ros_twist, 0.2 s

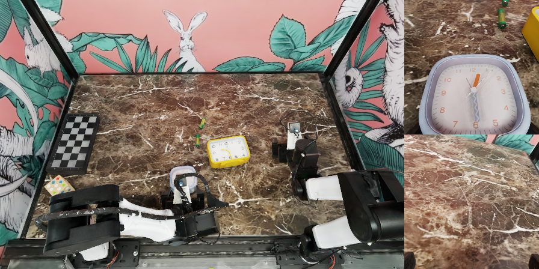R 360 -305 67, 90 -13 -42, -4 -98 21, 96. L 187 75 37, 85 4 -52, 4 -100 0, 86. Camera -83 20 836, 52 -1 -85, -1 -100 0

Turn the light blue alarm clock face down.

right_twist: {linear: {x: 0.000, y: 0.000, z: 0.000}, angular: {x: 0.00, y: 0.00, z: 0.00}}
right_gripper: {position: 0.096}
left_twist: {linear: {x: -0.013, y: -0.007, z: 0.038}, angular: {x: 0.08, y: 0.20, z: -0.20}}
left_gripper: {position: 0.070}
